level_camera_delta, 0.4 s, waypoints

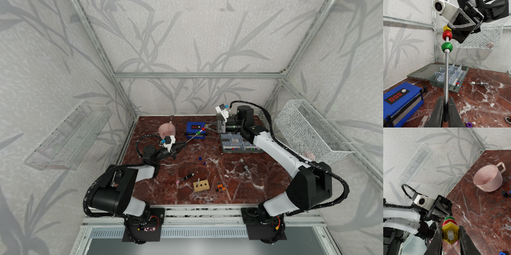R 83 494 411, -96 21 18, 28 72 63, 18. L -43 582 361, 91 -10 39, 39 0 -92, 6. Camera 798, -1 77 63, 100 1 0

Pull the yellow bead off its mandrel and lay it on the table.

R524478508500500500482 L500499500500500500494
